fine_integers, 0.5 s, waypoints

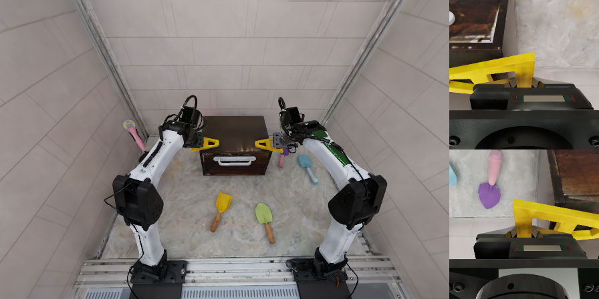R 473 -211 229, 53 -3 -85, 4 100 -1, 21. L 481 193 229, 54 -1 -84, 1 100 0, 20. Camera -51 60 811, 64 -1 -77, -1 -100 0
47253,-21062,22879,516,25801,-234,2051,48099,19324,22855,171,25651,-58,2047

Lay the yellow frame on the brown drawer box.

47650,-20735,23020,221,25636,-5,0,48094,19333,22839,167,25654,-52,0
